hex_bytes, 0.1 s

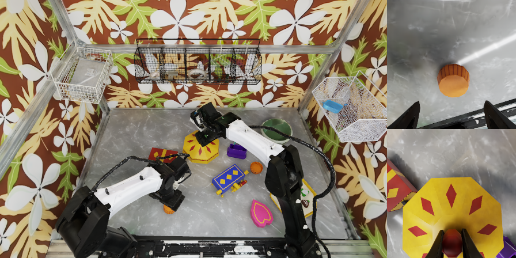R 37 755 547, -30 88 36, 79 1 62, 20. L -102 821 288, -1 100 -1, 87 1 -50, 78. Camera 888, 0 78 63, 100 0 0

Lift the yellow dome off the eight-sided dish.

7F08348BD800800800D7A80080080080080080028C
